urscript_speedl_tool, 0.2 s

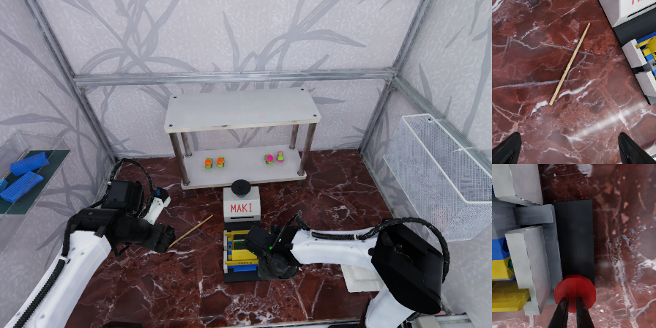R 82 791 306, -3 98 18, 100 3 -3, 6. L -247 645 355, 17 89 42, 93 -1 -37, 87. Camera 828, 0 72 70, 100 0 0

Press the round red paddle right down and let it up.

speedl(in_tool([-0.008, 0.007, 0.023, -0.01, 0.00, 0.00]), a=5) # right
rq_move(239) # right
speedl(in_tool([0.000, 0.000, 0.000, 0.00, 0.00, 0.00]), a=5) # left
rq_move(4) # left
